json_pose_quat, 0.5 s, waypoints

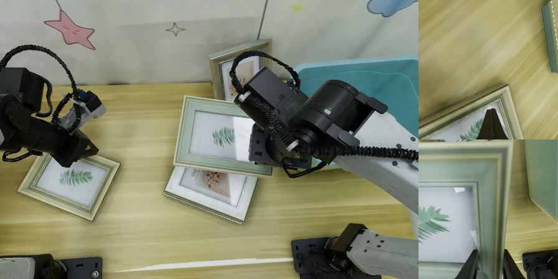R 198 -147 165, 13 1 -99, -21 -98 -4, 27. L 258 221 72, 2 -45 -89, -65 -68 33, 0. Camera 52 0 708, 32 -6 -95, -8 -100 4
{"right": {"position": [0.198, -0.147, 0.165], "rotation": [0.011, -0.992, 0.107, -0.063], "gripper": 0.027}, "left": {"position": [0.258, 0.221, 0.072], "rotation": [0.212, 0.913, -0.336, 0.088], "gripper": 0.000}}

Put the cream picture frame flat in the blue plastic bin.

{"right": {"position": [0.229, -0.279, 0.230], "rotation": [0.013, -0.996, -0.016, -0.083], "gripper": 0.000}, "left": {"position": [0.262, 0.132, 0.060], "rotation": [0.352, 0.847, -0.383, 0.107]}}
